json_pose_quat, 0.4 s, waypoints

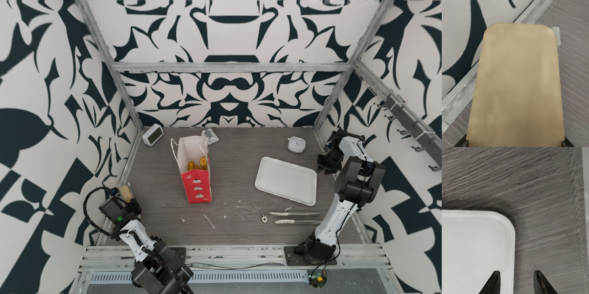R 359 -454 76, -1 0 -100, -32 -95 0, 33. L 189 479 66, 59 41 -70, 56 -83 -1, 61. Camera -131 69 882, 63 -1 -78, -1 -100 1
{"right": {"position": [0.359, -0.454, 0.076], "rotation": [0.000, -0.987, 0.160, 0.005], "gripper": 0.033}, "left": {"position": [0.189, 0.479, 0.066], "rotation": [0.117, -0.881, -0.268, -0.372], "gripper": 0.061}}

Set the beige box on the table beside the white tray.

{"right": {"gripper": 0.034}, "left": {"position": [0.187, 0.474, 0.075], "rotation": [0.108, -0.887, -0.268, -0.360], "gripper": 0.020}}
